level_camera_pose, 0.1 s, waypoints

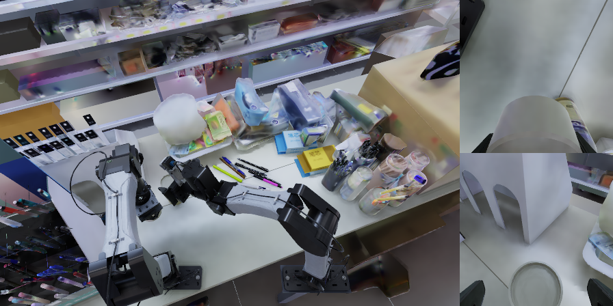R -217 739 402, -78 40 47, 52 0 86, 92. L -270 744 300, 0 100 -1, -61 1 79, 63. Camera 908, -2 83 56, 100 3 0
R446685351422540547552500586092 L433686325500600499439501579063

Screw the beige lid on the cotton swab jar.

R446692350423542547552500585092 L433686325501600499439501579042
